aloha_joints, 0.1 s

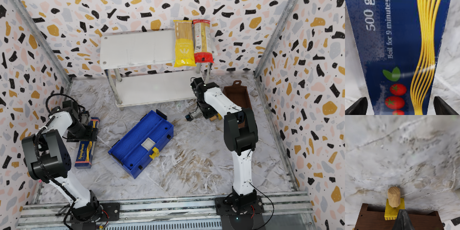R joints 16 125 102 -63 19 -93, 435 -230 58, 16 -29 -94, 94 34 6, 0. L joints 14 106 71 -52 0 15, 330 385 34, 5 0 -100, -2 -100 0, 85. Camera -121 -12 949, 53 -3 -85, -5 -100 0
[0.249, 1.850, 1.239, -0.906, 0.002, 0.265, 0.89, 0.288, 2.182, 1.774, -1.092, 0.330, -1.629, 0.00]

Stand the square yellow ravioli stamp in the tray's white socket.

[0.249, 1.850, 1.239, -0.906, 0.002, 0.265, 0.90, 0.282, 2.190, 1.765, -1.113, 0.360, -1.654, 0.00]
